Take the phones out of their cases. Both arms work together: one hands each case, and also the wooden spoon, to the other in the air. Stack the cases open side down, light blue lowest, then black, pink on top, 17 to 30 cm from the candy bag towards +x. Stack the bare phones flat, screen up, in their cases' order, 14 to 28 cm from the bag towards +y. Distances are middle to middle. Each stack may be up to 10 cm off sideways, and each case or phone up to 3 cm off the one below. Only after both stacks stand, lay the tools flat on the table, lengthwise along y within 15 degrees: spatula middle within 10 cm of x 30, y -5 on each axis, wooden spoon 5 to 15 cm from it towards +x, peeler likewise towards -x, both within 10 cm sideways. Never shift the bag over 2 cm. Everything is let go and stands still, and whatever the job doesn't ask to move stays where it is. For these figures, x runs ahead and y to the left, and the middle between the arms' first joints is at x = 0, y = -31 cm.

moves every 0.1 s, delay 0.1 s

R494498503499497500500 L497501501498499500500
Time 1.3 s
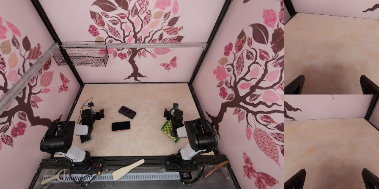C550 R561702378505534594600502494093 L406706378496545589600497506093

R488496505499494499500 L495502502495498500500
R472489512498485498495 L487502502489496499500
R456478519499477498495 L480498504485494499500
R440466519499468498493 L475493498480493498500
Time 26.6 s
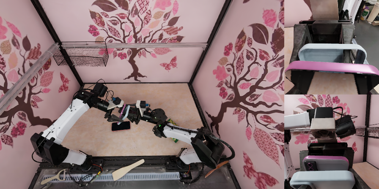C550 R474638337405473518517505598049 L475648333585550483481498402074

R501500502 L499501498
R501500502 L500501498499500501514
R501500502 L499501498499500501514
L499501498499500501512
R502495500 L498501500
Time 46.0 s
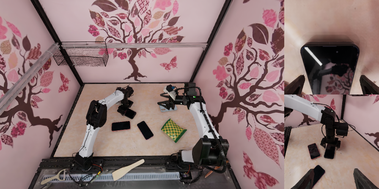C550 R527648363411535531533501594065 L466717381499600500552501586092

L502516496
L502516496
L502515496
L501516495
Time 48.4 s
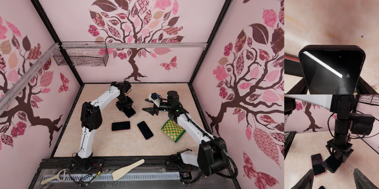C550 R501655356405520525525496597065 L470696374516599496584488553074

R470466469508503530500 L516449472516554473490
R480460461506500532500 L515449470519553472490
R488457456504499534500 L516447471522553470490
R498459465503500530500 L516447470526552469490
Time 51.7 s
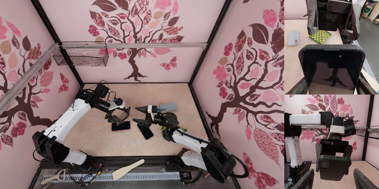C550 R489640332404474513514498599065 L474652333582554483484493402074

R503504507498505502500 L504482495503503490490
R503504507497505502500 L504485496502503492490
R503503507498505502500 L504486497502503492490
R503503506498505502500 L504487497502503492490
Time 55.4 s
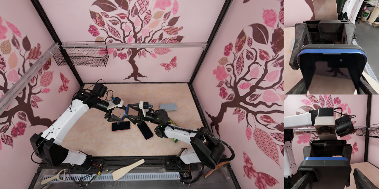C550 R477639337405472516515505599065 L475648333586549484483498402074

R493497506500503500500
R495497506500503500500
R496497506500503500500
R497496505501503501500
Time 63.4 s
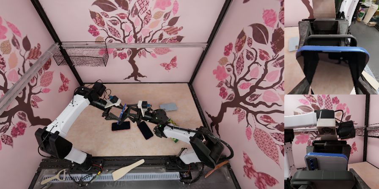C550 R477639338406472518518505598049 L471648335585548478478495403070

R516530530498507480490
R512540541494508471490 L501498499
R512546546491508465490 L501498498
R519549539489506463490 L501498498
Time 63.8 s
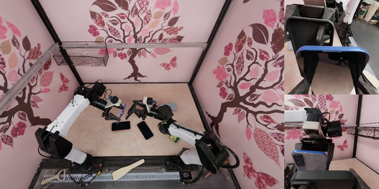C550 R485639348406481527527499596049 L471649335584550479478496402070

R526552530486504463490 L501498498
R533553517483502464490 L501498498
R537551508481500465490 L501498498
R537554511484501464490 L505504500501502503490
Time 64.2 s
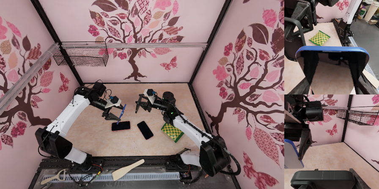C550 R494643361408509537537494593049 L471650335584550479478495403070

R536558518487502462490 L509510502502504506490
R536573531490502455490 L519530506507511517490
R538588543492502448490 L528545510512516526490
R546596542492497442490 L535559513520522534490
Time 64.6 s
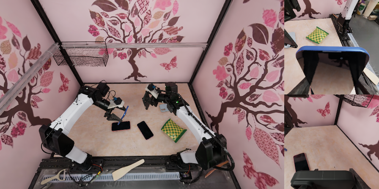C550 R504649373418537544540482590049 L474655335578557474472494404070

R553596535492492439490 L534567515525525539490
R562591521489484438490 L534568516531527540490
R568588510486478438490 L533567517535528539490
R573584496480471439490 L533562515538529537490
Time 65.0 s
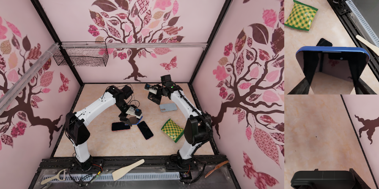C550 R517669392448573544524463590049 L489676336543585469447496416070

R577581485474466440490 L534557515541530536490
R573575474469464446490 L532551515540528531490
R568570466466464453490 L530546514538525527490
R551566461469471466490 L516541516530517519490
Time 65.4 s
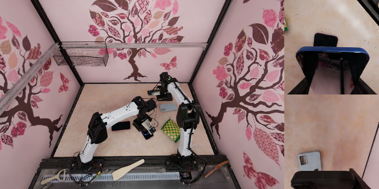C550 R536688400486595528483470594049 L503696334505599491421498438070

R536562461473479477490 L508538518522510511490
R522551462478486486490 L498527520516504506490
R514545465481491491490 L496521518511501504490
R511536468482494494490 L499511514509501502490
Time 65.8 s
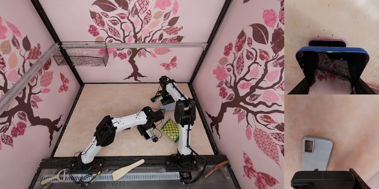C550 R544700397502599517463485592049 L506709334493600507415498448070

R509530470483495495490 L499505512507501502490
R508526469483496495490 L498502509506501503490
R509525468483496495490 L496501508505501503490
R509526466482497495490 L496501507505501503490
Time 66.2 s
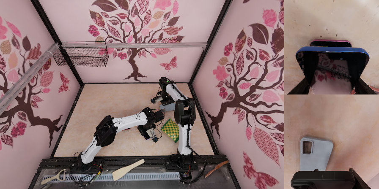C550 R544702398503598518461485591049 L507710336495599510415501448070

R508526465482497495490 L496501507505501503490
R508525465482497495490 L495501507505500504490
R508524465481497496490 L495501507505500504490
R508523466482497496490 L495501507505500504490
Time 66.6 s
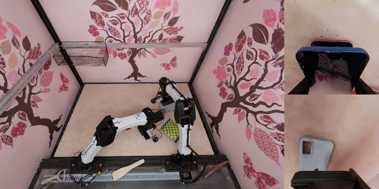C550 R545703398503598518461485591049 L507710336495599510414501448070

R508523466482497496490 L495500506504500504490
R508523466482497496490 L495500506504500504490
R508523466482497496490 L495500506504500504490
R508523466482497496490 L495500506504500504490
R507522468483497496490 L495500507504500504490
R506517472485498497490 L495500506504500503490
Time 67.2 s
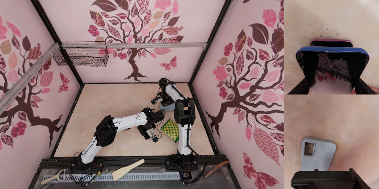C550 R545705396504599514460489591049 L507711336495599510414501448070

R505508478489499497490 L496499505504500503490
R504502482492499498490 L497498505504500502490
R504501483492499498490 L497498505503500502490
R504501484492499498490 L497498504503500502490
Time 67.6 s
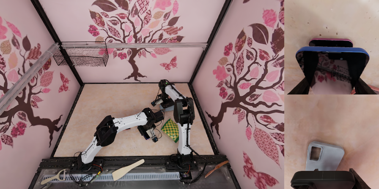C550 R545708394505599509459494591049 L507711336494599511414500448070

R504501484493500498490 L497498504503500502490
R504501485493500498490 L497498504503500502490
R504501485493500498490 L497498504503500502490
R503501485493500498490 L497498504503500502490
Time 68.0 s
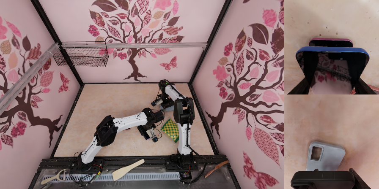C550 R546708394505599509458494591049 L507711336494599511414500448070

R503501485493500498490 L498498504503500502490
R503501485493500499490 L498499503
R503501485493500499490
R503501485493500499490
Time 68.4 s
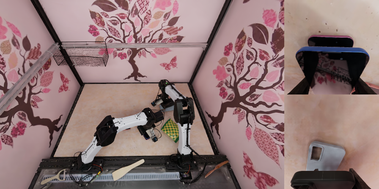C550 R546708394505599509458494591049 L506711337492599513414500448070

R503501485493500499490
R503501485493500499490
R503501487494500499490
R502501490495500499490
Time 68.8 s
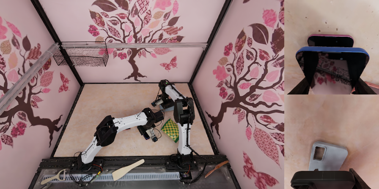C550 R546708392506600506459497591049 L506711337492599514414500448070

R501500493497500499490
R500500495
R500500497
R500500497
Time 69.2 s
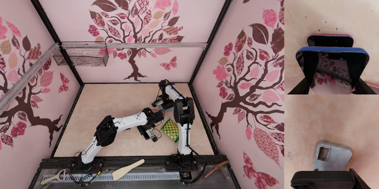C550 R547708391506600504459499591049 L506711338492599514414500448070

R500500497
R500500497
R500502497 L500502500
R499504497 L500503500
R498509497 L500508500
R498514498499499499490 L501513500
R497519498499498499490 L500518500500501500490
R496521500 L498522499
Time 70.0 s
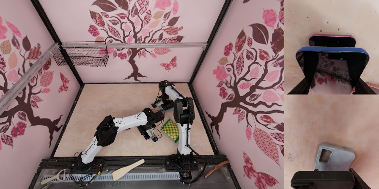C550 R547710390507600503459500591049 L506712338492599514414501448070

R497517501501498499490 L498520499
R496512502 L499516499
R496506503502498499490 L500510500
R496503503 L499507500
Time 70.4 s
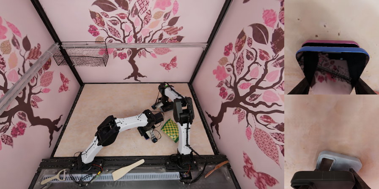C550 R547715389507600502458501591049 L506716338492599514414500448070

R496503502501498499514 L499506499500501500523
R496503501501498499512 L498506499500501500523
R496503500500499499510 L497506499500501500521
R496503500 L497506498
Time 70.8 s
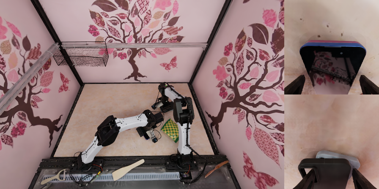C550 R547715390507600503458500591060 L507716338493599515414501448091

R496503499 L497505497
R496502500 L497504498
R496495500 L497496498
R495487500 L498488498
R489472499503502502500 L493471500499498500500
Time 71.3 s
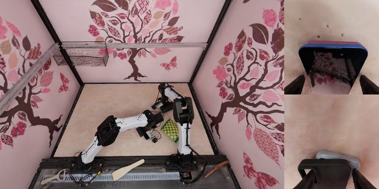C550 R547715390508600503458501591060 L506717338492599515414501448092

R483457500505505505500 L489454503499495499500
R468448499511514516500 L466455512497482497500
R454437501518523526500 L443458521496468495500
R444432498521529536500 L423469523495455494500
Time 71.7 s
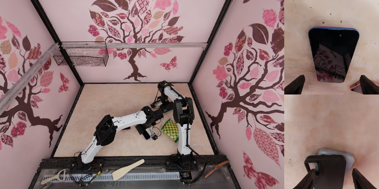C550 R543708389503600505464496593060 L503707341492599514419502442092

R438434496519531542500 L416480519493449493500
R435436493515530547500 L419491507493447492500
R435436492512527550500 L424495500493446491500
R437431486509523552500 L434500494495449490500
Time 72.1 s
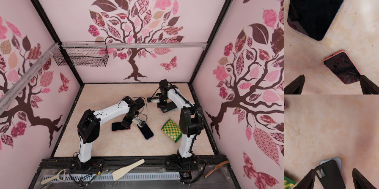C550 R529692384474594524496475597060 L474701349490599505458500409092

R439425481507519554500 L444504491497452490500
R442421474504514554505 L466517491498466491500
R445419467501509554505 L484527493499477492500
R452421460498503552500 L499527497500488493500
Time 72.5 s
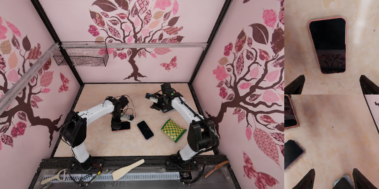C550 R516677374443574535528477593063 L454703347493600498501498400092

R457424454496498550500 L505523499501493494500
R467435461497496541500 L507513501502496495500
R473445468498494532500 L506508499501497496500
R481458483500494522500 L504506497499498497500
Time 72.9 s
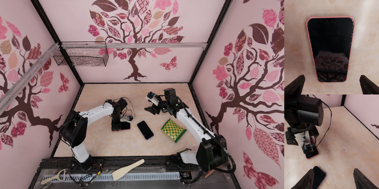C550 R507662361420549534537496593065 L453709347496600499508499400092

R486468491502495515500 L502506495498499497500
R490475495504496510500 L501506495498499498500
R492479496505497508500 L502506495
R493481496505497507500 L502506494
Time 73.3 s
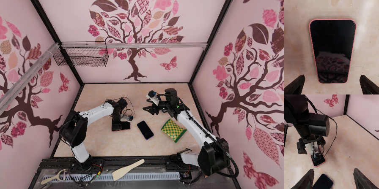C550 R504658359415541532536503593065 L454709347497600500508500400092

R493481496505497507500 L501506494
R493480496506496506500 L501506495498499498500
R493480496506496506500 L501506495498499498500
R493480496506497506500 L501506494
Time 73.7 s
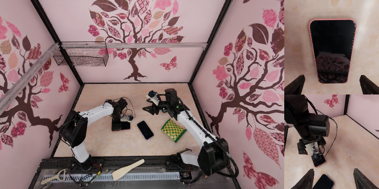C550 R504658359414541532536504593065 L454709347497600500508500400092

R494480496506497506500 L501506494
R494480496506497506500 L501506494
R494480496507497506500 L501506494
R494480496507497506500 L501506494
R494480496507497506500 L501505495
R494479496507497506500 L501502497
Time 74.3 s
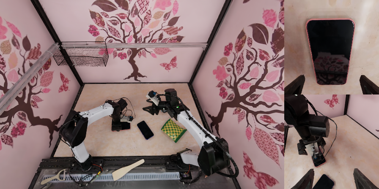C550 R504658359414541532536505593065 L454710346498600499508499400092

R494479496506497506500
R494481497506497505500
R495487498504498504500
R496491500503498502500
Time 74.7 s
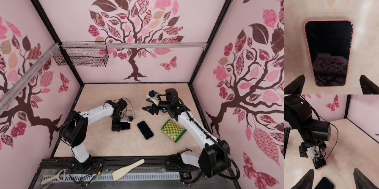C550 R504655358413537532535503594065 L454710346498600498509498400092

R497492500503499502500
R497492500503499502500
R497493500503499502500
R497493500503499502500
R497493500503499502500
R498493500502499502500
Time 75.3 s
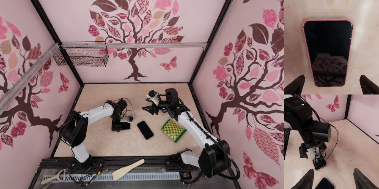C550 R503655358412536531535502594065 L454711346498600498509498400092

R498493500502499502500
R498494500 L501502501
R498494500502499501500 L502505502
R498494500 L503507503500499500500
R498494500 L503509503
R498494500 L502511502
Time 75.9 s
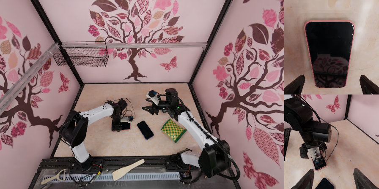C550 R503655358412536531534503594065 L455711346499600499510499400092

R498494500502499501500 L501513501
R498494500 L500515500
R498494501 L500515500
R499494501 L500515501
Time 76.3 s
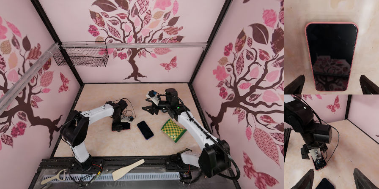C550 R503655358412536531534503594065 L455713347499600499510499401092

R499494501 L501515501
R499494501 L501514501
R499494502 L500515500
R499494502 L500515500
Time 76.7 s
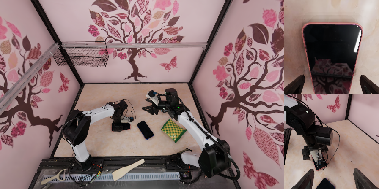C550 R503654358412536531534503594065 L455715347499600499510499401092

R499494502 L500515500
R499494502 L500515500
R500494502 L500515500
R500494502 L500515500
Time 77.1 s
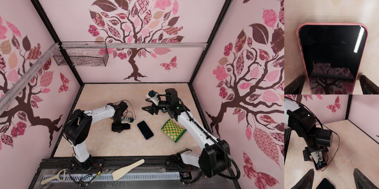C550 R503654358412536531534503594065 L455718347499600499510499401092

R500495502 L500515500
R500496502 L500500500500500500500
R500497501
R500497501
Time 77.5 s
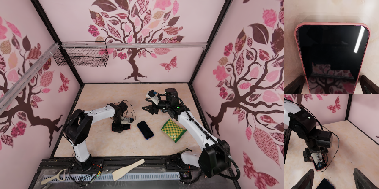C550 R503654358412535531534502594065 L455719347499600499511499401092

hold
hold
L500501500500500500460
L500501500500500500460
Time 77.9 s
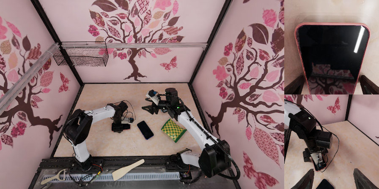C550 R503653358412535531534502594065 L455719347499600499511499401083

L500501499500500500460
L500500500500500500460
L500500500500500500460
R497499500502500502500 L500493500
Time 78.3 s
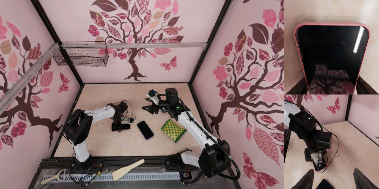C550 R503653358412535531534502594065 L455719347500600499511499401074

R493499500503500503500 L500485501
R485498496506500508500 L501467501500498500490
R478500493507500511500 L503449501500496498490
R475499486508500516500 L509442501499483493490
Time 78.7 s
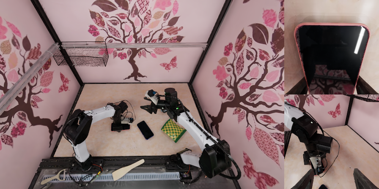C550 R499651357409529531531498595065 L455716346498600497511497401074

R474490484511501521500 L511445498497472489490
R478480476512501525500 L513457491492459486490
R482471470512500529500 L514465489487451484490
R491464464511499531500 L517464491485446483490
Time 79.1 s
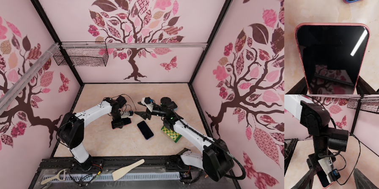C550 R490652348404510526526495596065 L458702346509600496536493407074

R498463460509498532500 L521460494484445482490
R505467468507499528500 L523456495482445481490
R508473476504500523500 L523454495480445481490
R509481491502502515500 L522453494477446481490
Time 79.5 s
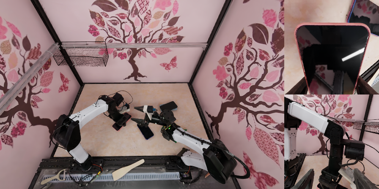C550 R486644334403483518520493598065 L463694343526596491576473441074

R508490498500504509500 L522452493474447481490
R507497503498504505500 L521449493472449482490
R505503505496505503500 L521447493470451482490
R504507505495504501500 L519445492467453482490
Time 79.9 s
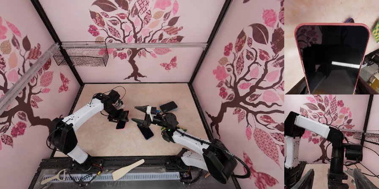C550 R488638332405472516519490598065 L467684341545589488589454494074

R503510506495504500500 L518445491465455482490
R503510506495504500500 L516443489463457482490
R503510506495504500500 L516442489461459482490
R503511506495504500500 L515440487459462482490
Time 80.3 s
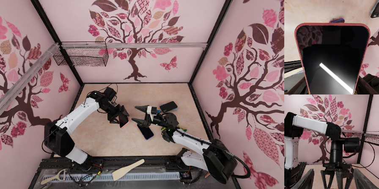C550 R488638332405472516519491598065 L471672339561578486573451549074

R503511506495504500500 L513438487457464483490
R503511506495505500500 L511438486457468483490
R503512506495505499500 L510439485457471484490
R503512507495505499500 L508448486464478485490
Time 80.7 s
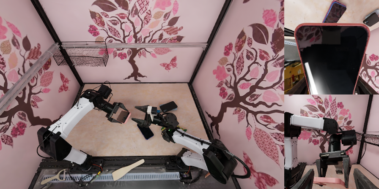C550 R488637331406471516519490598065 L473659336575564484542472586074

R502512507495504499500 L507456488471485487490
R502513507495504499500 L505467493481491490490
R502513507495504499500 L505474496489496492490
R502513507495504499500 L504478497495498493490
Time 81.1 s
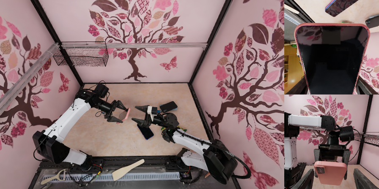C550 R488637331406471516520490598065 L474652334582555483525494597074

R502513507495504499500 L504480497498500493490
R502513507495504499500 L503482498499500493490
R502511507495504499500 L503482498500501493490
R501507506497503500500 L503482498500501493490
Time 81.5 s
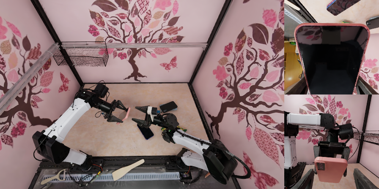C550 R488639332406472518521492597065 L474651333582554482523497597074

R501504504498502500500 L503482498500501493490
R500504503 L503482498500501493490
R500503502 L503482498501501493490
R500502502 L503482498501501493490
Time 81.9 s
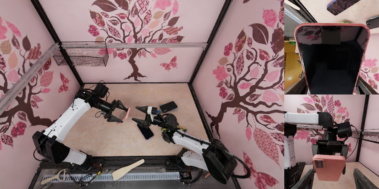C550 R489640332406472520522493597065 L474651333582554482523497597074

R500503502 L503482498501501493490
R500503502 L503482498501501493490
R500502502 L503482498501501493490
R500503502 L503484498501501494490
R500502502 L503487498501501495490
R500502502 L502493499
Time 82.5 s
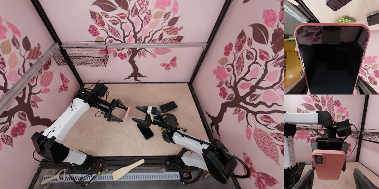C550 R489640333406472520522493597065 L475648333584551482523496597074

R500502502 L501497500
R500502502 L501498501
R500503502 L501498501
R500503502 L501499501
